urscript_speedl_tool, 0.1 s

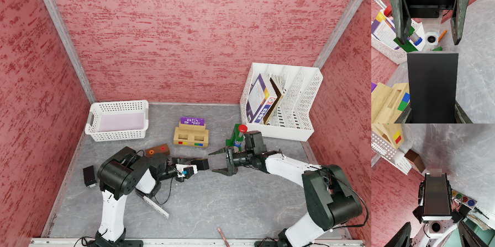R 133 763 430, -90 43 10, 20 60 -77, 66. L 60 818 449, 91 19 38, 20 60 -78, 44. Camera 884, 2 77 64, 100 -2 0

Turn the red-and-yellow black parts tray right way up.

speedl(in_tool([-0.008, -0.009, -0.006, 0.02, -0.01, -0.04]), a=5) # right
rq_move(74) # right
speedl(in_tool([0.000, 0.000, 0.000, 0.00, 0.00, 0.00]), a=5) # left
rq_move(255) # left
